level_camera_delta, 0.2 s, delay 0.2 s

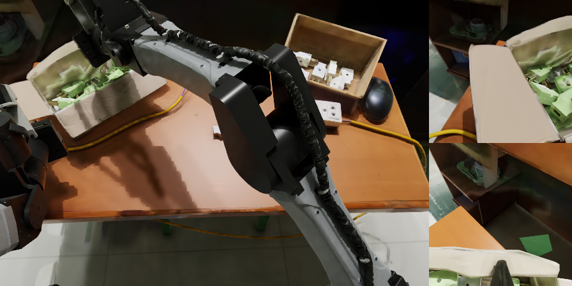R -243 453 478, -59 55 59, 70 -3 71, 0. L -327 486 286, -35 46 82, 92 0 40, 0. Camera 564, 1 89 46, 100 -1 0

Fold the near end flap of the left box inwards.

R500506498498499498500 L503458504489499495500
